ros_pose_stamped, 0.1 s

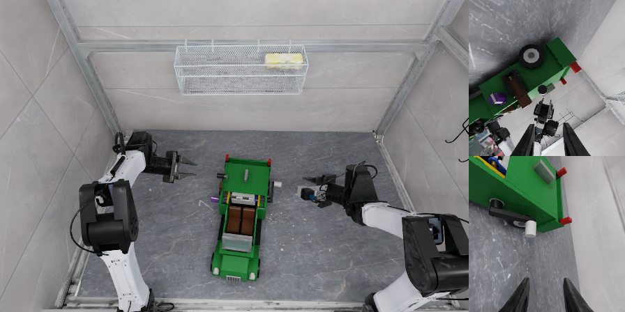R 397 -172 126, 62 65 -44, 64 -8 77, 36. L 437 207 156, 24 -82 -52, 82 -11 56, 31. Camera -111 65 899, 63 0 -78, 0 -100 0
right_pose: {position: {x: 0.3973, y: -0.1715, z: 0.1263}, orientation: {x: 0.516, y: 0.674, z: 0.525, w: 0.056}}
right_gripper: {position: 0.0361}
left_pose: {position: {x: 0.4367, y: 0.2072, z: 0.1558}, orientation: {x: 0.733, y: 0.474, z: -0.138, w: 0.468}}
left_gripper: {position: 0.0312}

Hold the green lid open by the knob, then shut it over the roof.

right_pose: {position: {x: 0.3973, y: -0.1718, z: 0.1261}, orientation: {x: 0.515, y: 0.675, z: 0.525, w: 0.055}}
right_gripper: {position: 0.0366}
left_pose: {position: {x: 0.4317, y: 0.2082, z: 0.1642}, orientation: {x: 0.732, y: 0.473, z: -0.136, w: 0.471}}
left_gripper: {position: 0.0324}
